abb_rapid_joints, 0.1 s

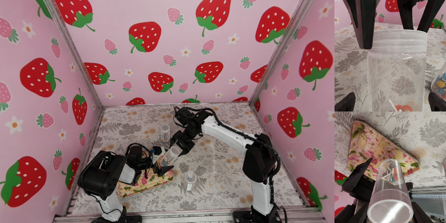R joints 41 116 104 -65 -29 82, 279 40 160, -17 49 -86, -65 -70 -28, 56. L joints -17 101 20 59 54 18, 269 78 94, 28 -94 -22, -96 -29 1, 95. Camera -104 77 866, 68 0 -74, -3 -100 -2
T_ROB_R: MoveAbsJ [40.8,115.9,103.6,-65.3,-28.9,82.3], vmax, fine, tool0;
T_ROB_R: g_MoveTo 55.7;
T_ROB_L: MoveAbsJ [-17.3,100.8,19.7,58.6,54.0,17.5], vmax, fine, tool0;
T_ROB_L: g_MoveTo 94.8;

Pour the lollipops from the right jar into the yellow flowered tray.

T_ROB_R: g_MoveTo 14.7;
T_ROB_L: g_MoveTo 91.1;
